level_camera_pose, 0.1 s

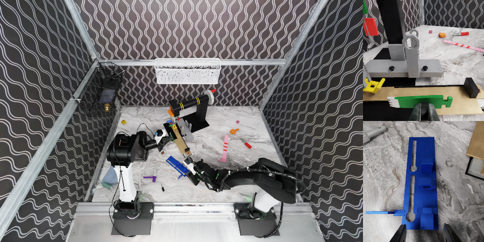R 41 867 321, -57 69 44, 65 5 76, 41. L -78 818 514, 89 16 44, 44 3 -90, 9. Camera 900, 0 78 63, 100 0 0
R510717330443569544565505576041 L481705379589516544544503410009

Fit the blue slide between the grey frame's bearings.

R509719332444571544565505575040 L481704379589516544544503410000
